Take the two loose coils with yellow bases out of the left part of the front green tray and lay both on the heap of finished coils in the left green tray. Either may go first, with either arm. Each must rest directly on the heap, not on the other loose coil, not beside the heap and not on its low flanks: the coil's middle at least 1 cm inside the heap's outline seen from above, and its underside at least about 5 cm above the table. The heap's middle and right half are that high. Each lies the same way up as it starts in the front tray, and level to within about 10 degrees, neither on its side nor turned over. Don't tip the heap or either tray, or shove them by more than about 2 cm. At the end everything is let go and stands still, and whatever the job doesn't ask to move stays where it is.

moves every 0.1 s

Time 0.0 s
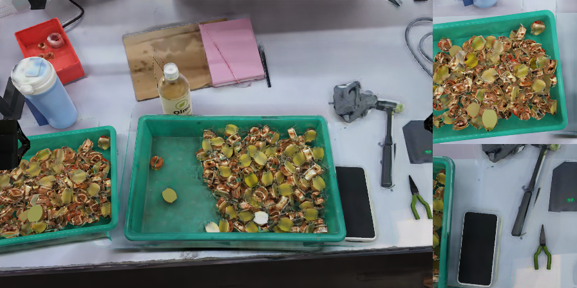C562 R593607318495588546600503504093 L421609308496589545600503504093

L510507501499496499500
L520514502498493499500
L529522502496489498492
L531521502497484498492
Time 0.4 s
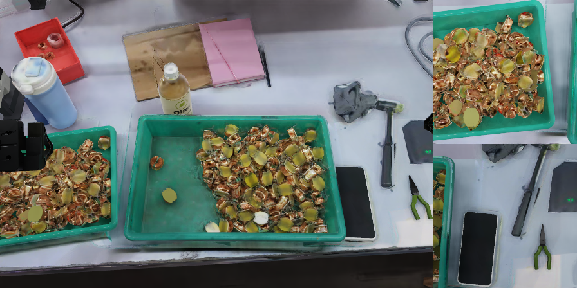C562 R593607318495588546600503504093 L429615309497592540600501505088

L529520503498480499495
L528520503499478499493
L527521504499477499494
L526523505498477499500
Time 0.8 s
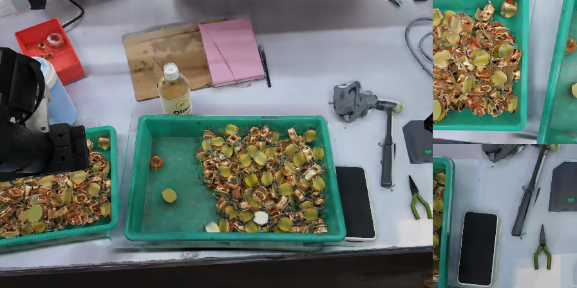C562 R593607318495588546600503504093 L441622309493593536598500518080

L527525506497477499494
L528527506496477499494
L528527505496477499500
L528526504497477499494
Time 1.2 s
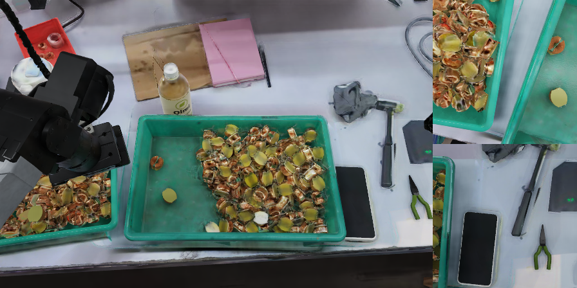C562 R593607318495588546600503504093 L453631311490595529594500534073

L528527503497478499494
L528527503497478499500
L528528503496479499494
L527529502496479500494
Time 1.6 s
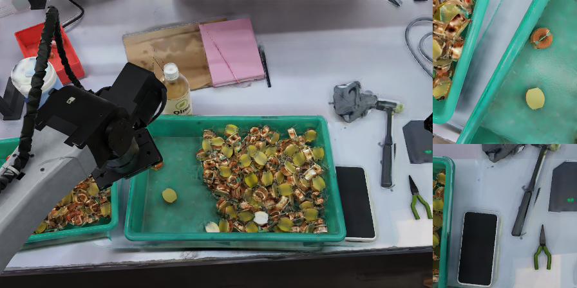C562 R593607318495588546600503504093 L464640313488597522587500549065

L527529502496479500500
L524528503497480500494
L520526504498482499494
L515521504499484499500
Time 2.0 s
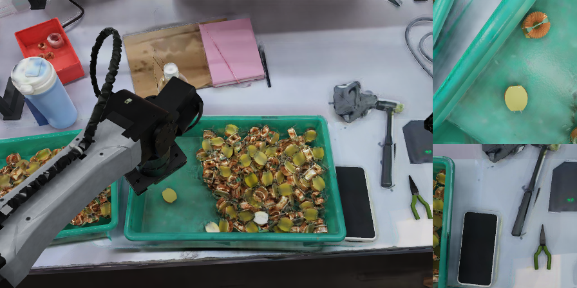C562 R593607318495588546600503504093 L473651314485598516578501563058

L513517502499487499500
L510515500498490499500
L507514498498493500500
L503513497498495501500
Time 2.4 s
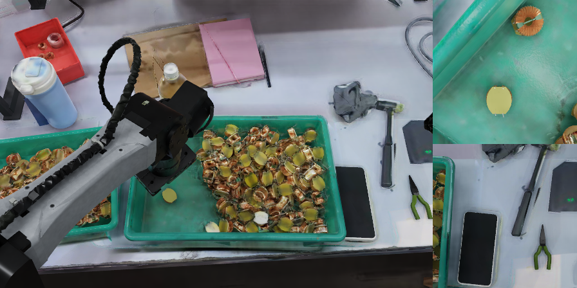C562 R593607318495588546600503504093 L477655316487598515572499569058

L500513496498497502500
L499514494497498502500
L498514494496499503500
L498514494496499503500
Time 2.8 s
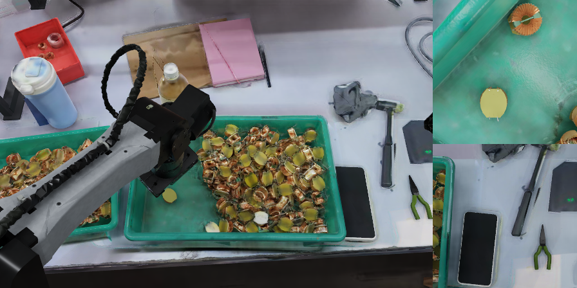C562 R593607318495588546600503504093 L478658316487598516571498570058

L498513494497499503500
L497511493497499503500
L497508493497499503500
L497505494497499503500
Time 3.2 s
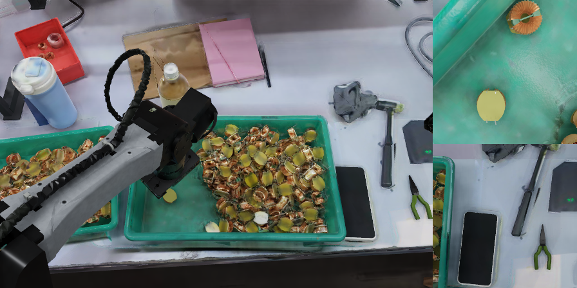C562 R593607318495588546600503504093 L478660316487598516571498570058

L496505493496499503500
L495505493496499503500
L495504493496500503500
L495504493496500503500
L495504493496500503500
L495504493496500503500
L495504493496500504500
L495504493497499503500
L495503494497499503500
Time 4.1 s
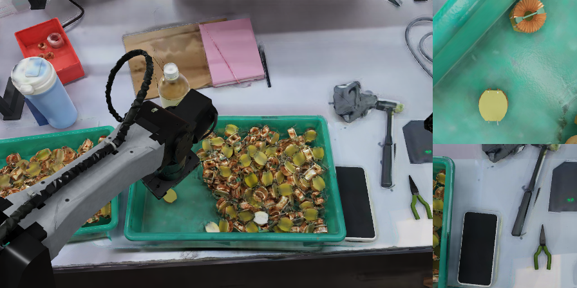C562 R593607318495588546600503504093 L478661316487598514571499570058

L496501495498500502500
L496501495498500502500
L496501495498500502500
L496501495498500502500
L496501495498500502500
L497501496
L497500497
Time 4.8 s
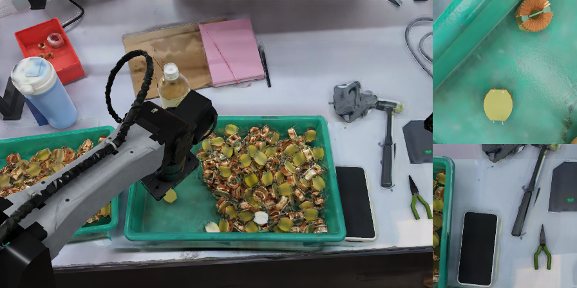C562 R593607318495588546600503504093 L477661315486598513571501570058

L498500498
hold
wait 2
L498511499
L498521498
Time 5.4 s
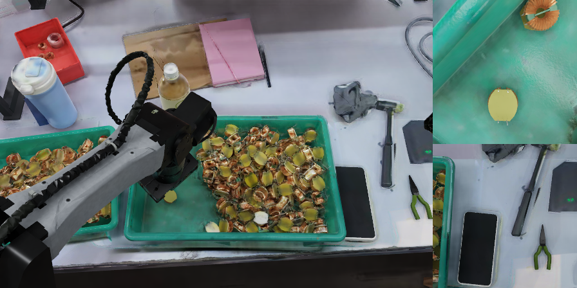C562 R593607318495588546600503504093 L476663313485598511571503570058

L498531499
L502531503
L504529507504500498500
L506518509504500498500
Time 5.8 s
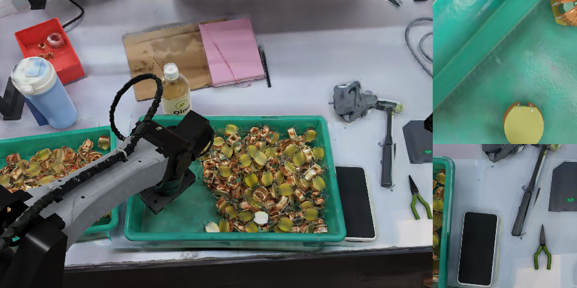C562 R593607318495588546600503504093 L475672311483598509571506570058

L506514510504500498500
L506512510504500498500
L505514508503500498500
L503513506
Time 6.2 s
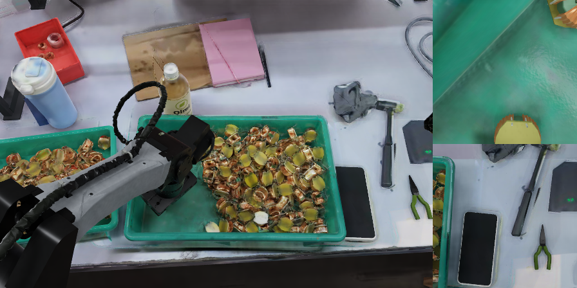C562 R593607318495588546600503504093 L475676312484598510571504570058

L504511506503500499500
L504507506503500499500
L503507506
L503508505
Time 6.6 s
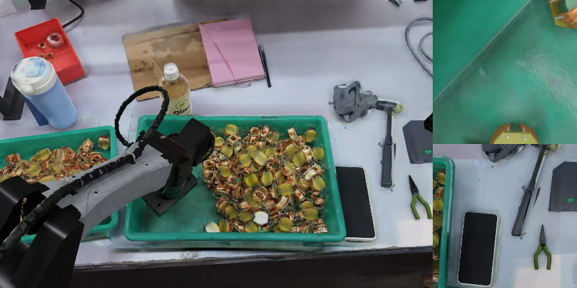C562 R593607318495588546600503504093 L476679312484598511571503570058

L502510504
L502508504
L503505505
L503502506
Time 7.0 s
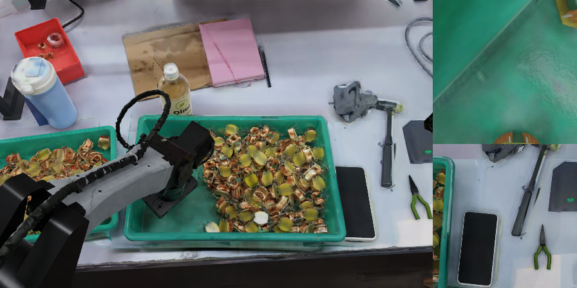C562 R593607318495588546600503504093 L476681312484598511571503570058

L503501505
L502501505
L502501504
L502501504
L502501504
L502501504
L502501504
L502501503
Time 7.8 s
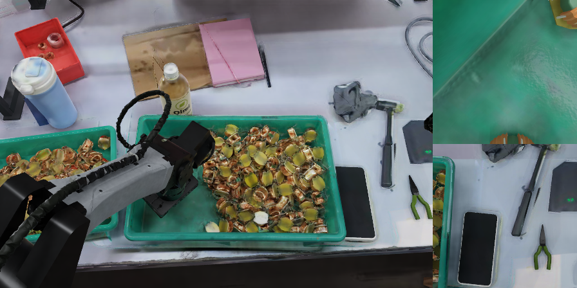C562 R593607318495588546600503504093 L476681313485598512571503570058

L501500503
L500500502
L500499502
L499499502
L499499502
L499499502
L499499502
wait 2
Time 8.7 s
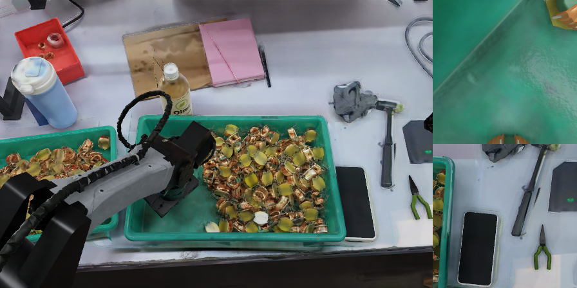C562 R593607318495588546600503504093 L476681313485598512571502570058

hold
L500499501500499500495
L500500501500499500495
L501500501500499500494
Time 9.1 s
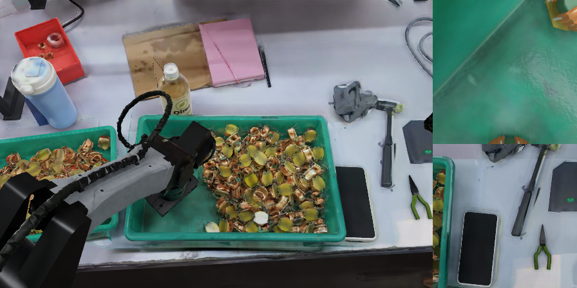C562 R593607318495588546600503504093 L476682313484598512571502570053

L501499501500500500494
L501499501500500499494
L501498501500500499494
L501498501500500499494
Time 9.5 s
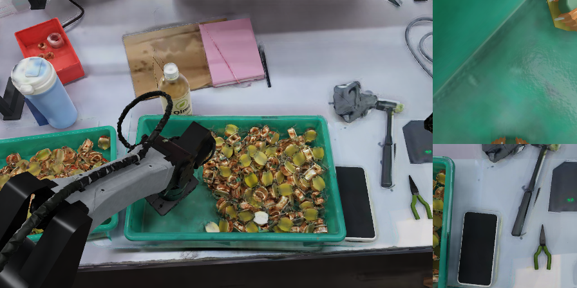C562 R593607318495588546600503504093 L476682313484598512571503570045

L502498501500500499494
L502498501500500499494
L502498501500500499494
L501498501500500499494
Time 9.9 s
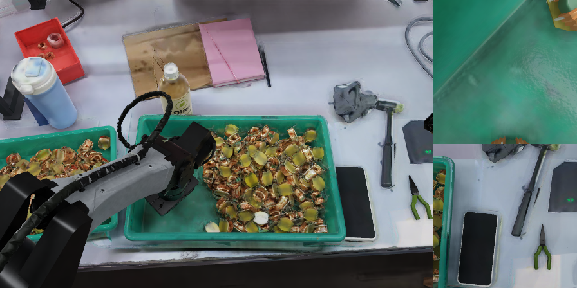C562 R593607318495588546600503504093 L476682313484598512571503570036

L502498501500500499494
L502498501500500499494
L502498500500500499494
L502498501500500499494
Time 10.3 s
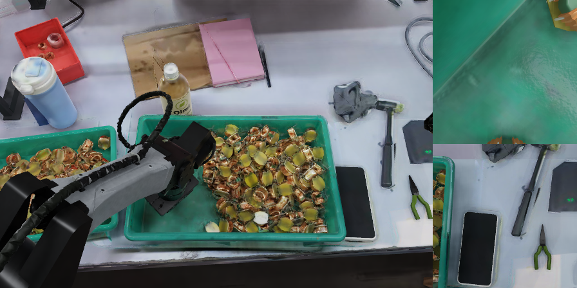C562 R593607318495588546600503504093 L476682313484598512571503570030

L502498501500500499494
L502498501500500499495
L502498501500500499507
L502498501
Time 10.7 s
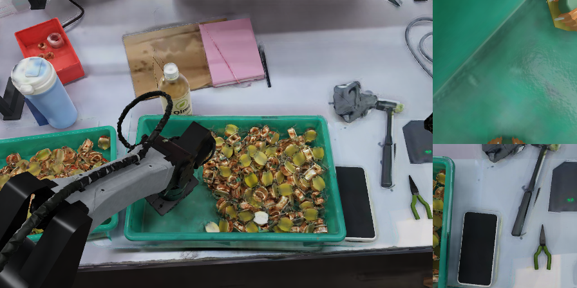C562 R593607318495588546600503504093 L476682313484598512571503570029

L502498501
L502498501
L502498500
L502499500
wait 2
L501487500
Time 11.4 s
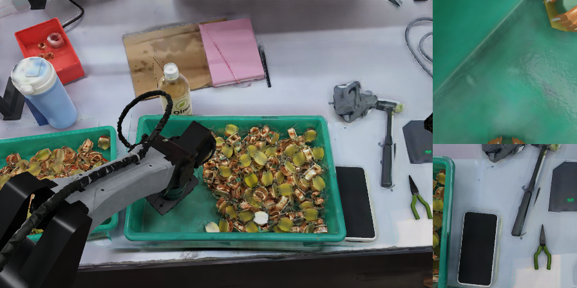C562 R593607318495588546600503504093 L476681313484598512571502570029

L501475500
L501455500
L499439498
L494429496
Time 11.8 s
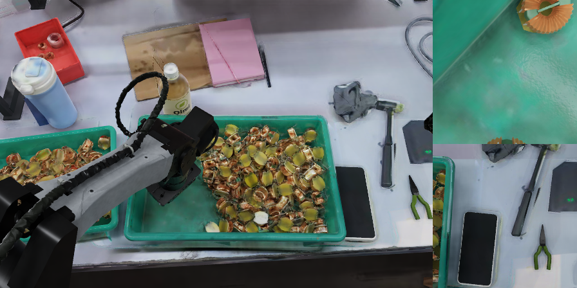C562 R593607318495588546600503504093 L478670316486598514571501570030

L488426493
L468440489498500502500
L450453488496500503500
L441473488496501504500
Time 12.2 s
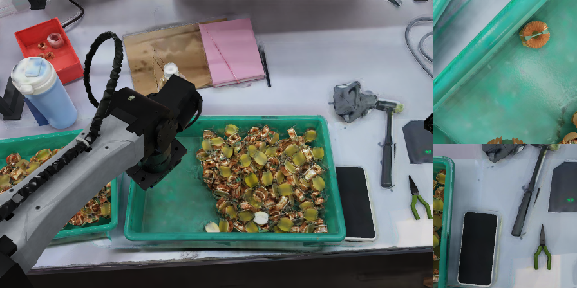C562 R593607318495588546600503504093 L470651316486598515569499572030

L444485490496503503500
L452495491497505502500
L454501491497506501500
L455501494498506501500
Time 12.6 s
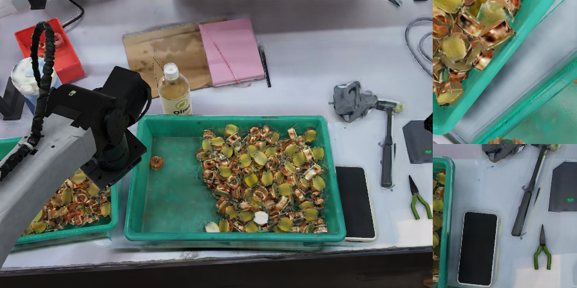C562 R593607318495588546600503504093 L454649314484598511568503573030

L458499497500506500500
L459498500501506499500
L459499500502506499500
L459500500502506499500
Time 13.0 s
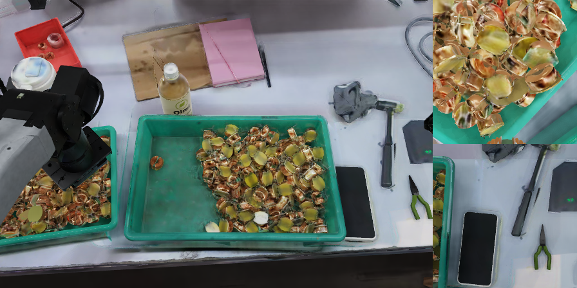C562 R593607318495588546600503504093 L439649313484598510569503573030

L459500500502507500500
L459500501502507500500
L461500501502507500500
L464506501502507499500
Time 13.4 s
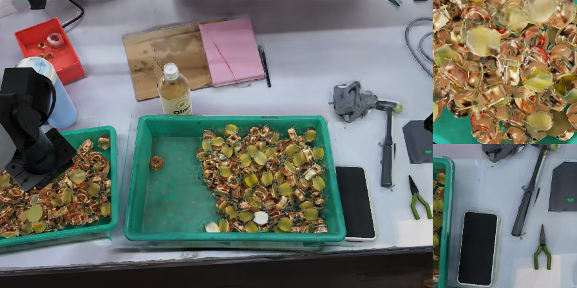C562 R593607318495588546600503504093 L424650313484598509569504572030

L470510501503507499500
L476513501503507500500
L481511503503506500500
L486508505504505500500
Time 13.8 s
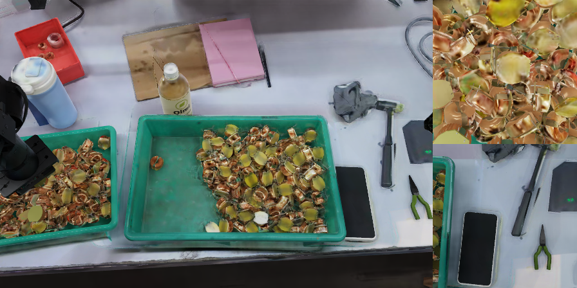C562 R593607318495588546600503504093 L416653312485598510571504570030

L490509505503504500500
L495512503502503500500
L497513502502503500500
L497514502
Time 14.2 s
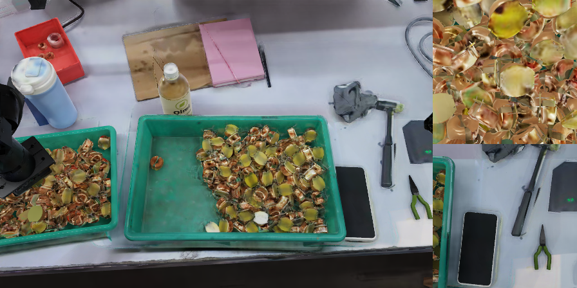C562 R593607318495588546600503504093 L414656312485598511573503569030

L497513502
L497513502
L497511502
L497509502
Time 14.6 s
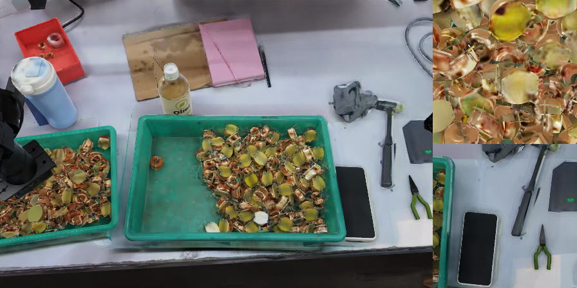C562 R593607318495588546600503504093 L414658312485598512573503568030

L498507502
L499506501
L499506500
L499505500
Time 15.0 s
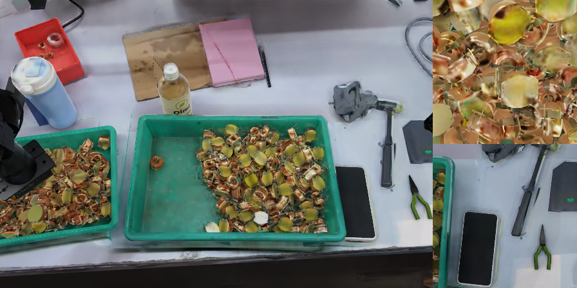C562 R593607318495588546600503504093 L413659312485598512573503568030

L499505500
L499505500
L499505500
L499505500
L499505500
L500504500
L500502500
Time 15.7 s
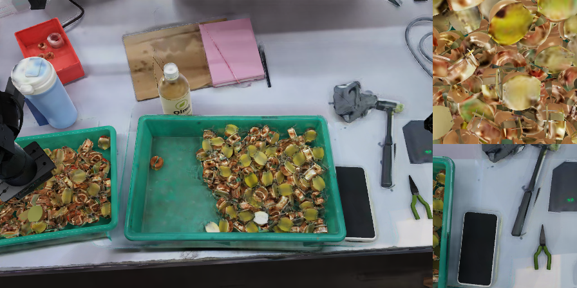C562 R593607318495588546600503504093 L413660312485598513573502568030

hold
hold
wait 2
L500503499
L500506499
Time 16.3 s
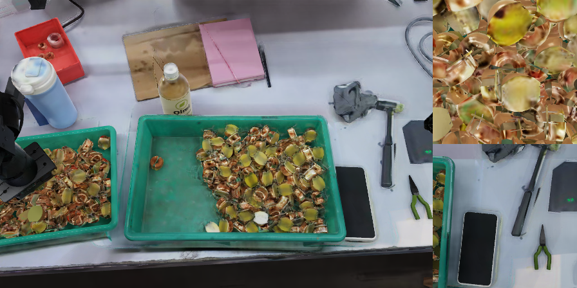C562 R593607318495588546600503504093 L413660312486598513574502568030

L499508499
L499508500
L499504501
L499505502
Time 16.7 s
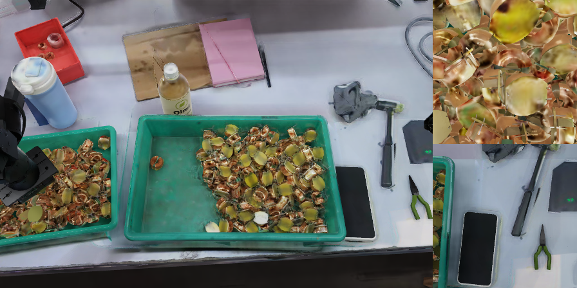C562 R593607318495588546600503504093 L413663311486598512573502568030

L500506502
L500508501
L500509501
L500509502
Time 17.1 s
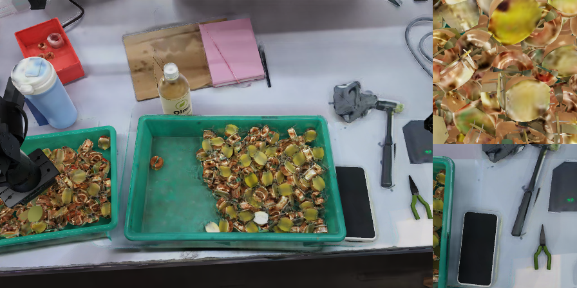C562 R593607318495588546600503504093 L413665311486598513574502568030

L500509502
L500508502
L500505502
L500503502
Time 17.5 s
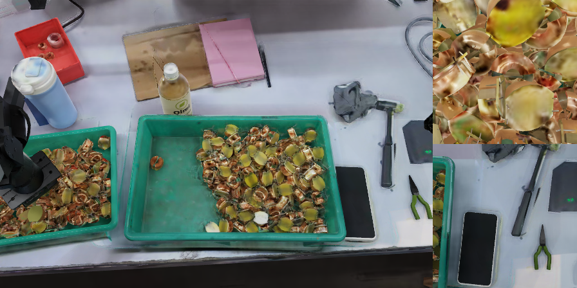C562 R593607318495588546600503504093 L413667312485598513574502568030

L500501502
hold
hold
hold
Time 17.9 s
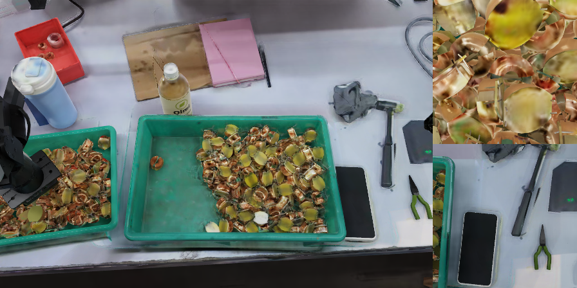C562 R593607318495588546600503504093 L413667312485598513574502568030

L500501500499500500520
L500502500499500500520
L500501500499500500512
hold
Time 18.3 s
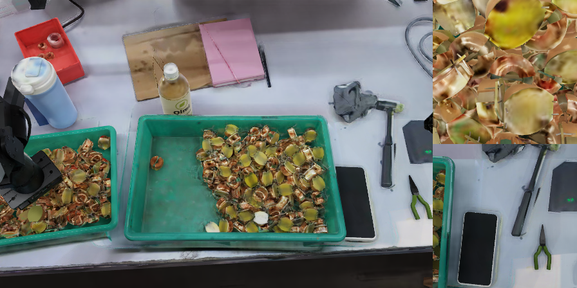C562 R593607318495588546600503504093 L413668312486598513574502568049

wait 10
L500498501
L500498502
L500498502
L500499501
hold
hold
L500487500
L500474500
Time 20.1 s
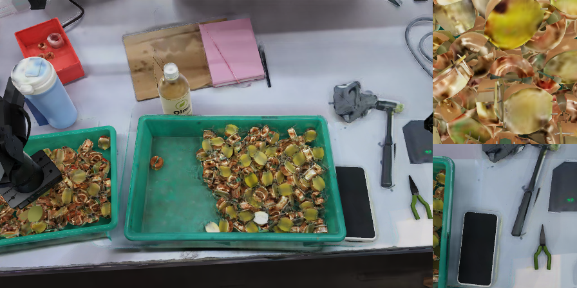C562 R593607318495588546600503504093 L413666312486598512574502568049

L509455504501495500500
L518443505501491500500
L531454505501486500500
L539472502499482500500
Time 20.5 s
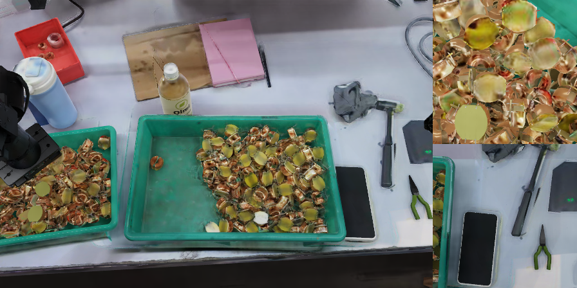C562 R593607318495588546600503504093 L419651318485598516570499571049

L541491498496479500500
L526499496495482500500
L525501500497481501505
L527500503498480501505
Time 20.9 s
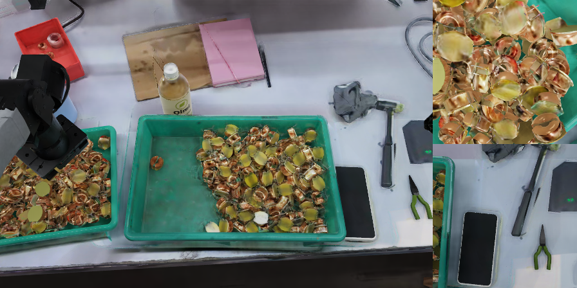C562 R593607318495588546600503504093 L431650320484598510559501580052

L535499508499478501500
L528500506500482501500
L526500504500481502500
L528500504499480502500
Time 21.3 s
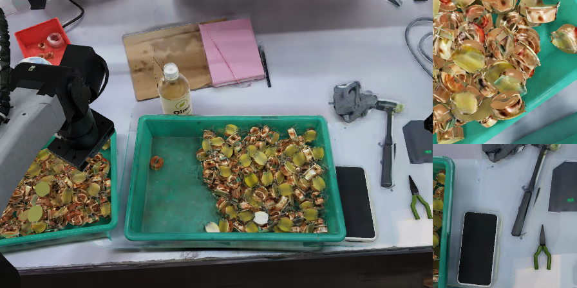C562 R593607318495588546600503504093 L442650324484598508547500588053

L534499509499479502500
L527501505499483502500
L525501502498482502500
L526500501498481503500
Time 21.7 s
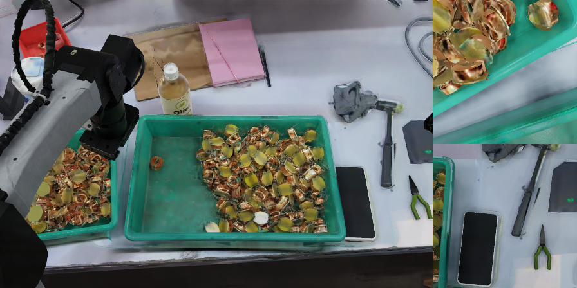C562 R593607318495588546600503504093 L453650329483598506534500594053

L533500506498480503500
L527502501498484503500
L522509498497483503505
L517513496496483503505
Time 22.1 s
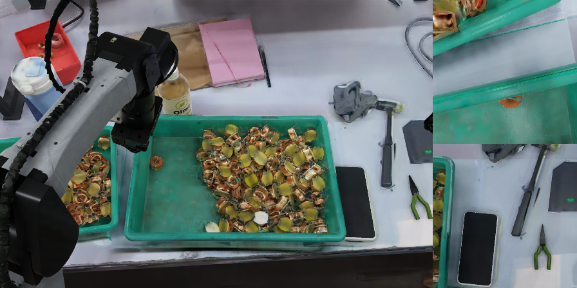C562 R593607318495588546600503504093 L464651333482598505521499598056

L518515500497484503500
L517516499497486503500
L514512496497488502500
L507511495497491502500
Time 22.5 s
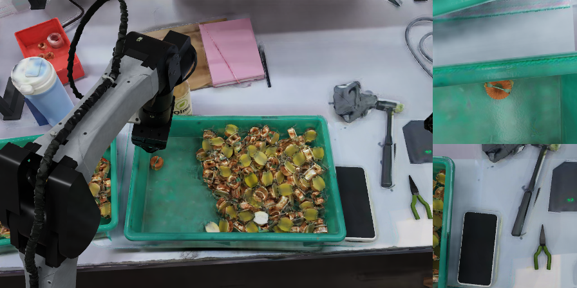C562 R593607318495588546600503504093 L470655336481598502510500600057

L502511494498494502500
L500512493497496502500
L500514493497498502500
L500516493497498502500
